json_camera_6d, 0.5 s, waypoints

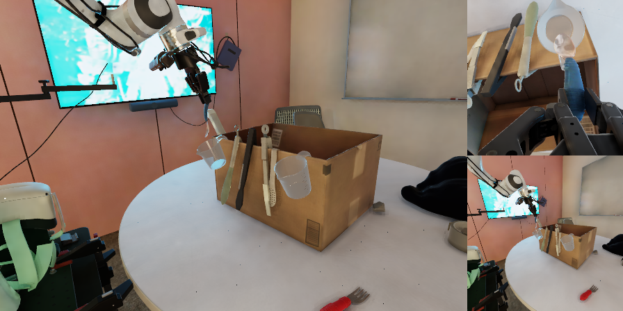R -92 -182 815, 38 83 40, -46 -20 86, 25. Camera 460, -5 -96 -29
{"arm": {"position": [-0.092, -0.182, 0.815], "rotation": [-0.799, 0.517, -0.308, -0.464, -0.203, 0.863], "gripper": 0.025}}

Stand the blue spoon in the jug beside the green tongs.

{"arm": {"position": [-0.083, -0.143, 0.827], "rotation": [-0.800, 0.503, -0.327, -0.473, -0.193, 0.860], "gripper": 0.000}}
